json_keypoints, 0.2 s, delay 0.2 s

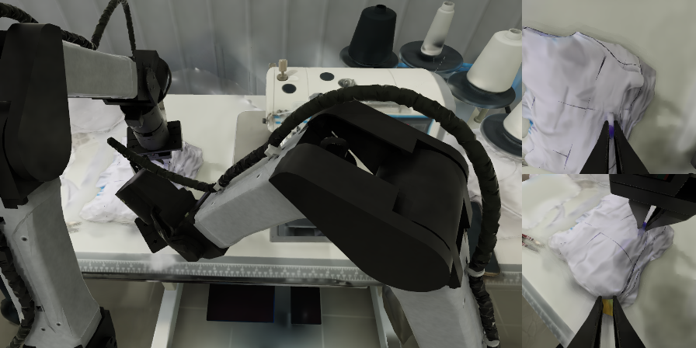R 276 207 40, 59 46 -66, 62 -78 1, 15. L 409 232 50, 26 5 -96, 20 -98 0, 8. Camera -79 4 560, 66 3 -75, 4 -100 -1
{"right": {"points": [205.2, 151.4, 119.6, 265.1, 220.5, 39.9, 286.9, 193.1, 40.2]}, "left": {"points": [377.5, 225.9, 165.5, 411.5, 218.1, 49.8, 405.8, 245.7, 49.7]}}

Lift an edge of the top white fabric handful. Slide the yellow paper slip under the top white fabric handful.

{"right": {"points": [205.3, 151.4, 119.7, 269.7, 214.8, 40.0, 282.3, 198.9, 40.2]}, "left": {"points": [379.4, 224.7, 167.0, 415.4, 222.4, 52.1, 411.3, 241.9, 52.1]}}
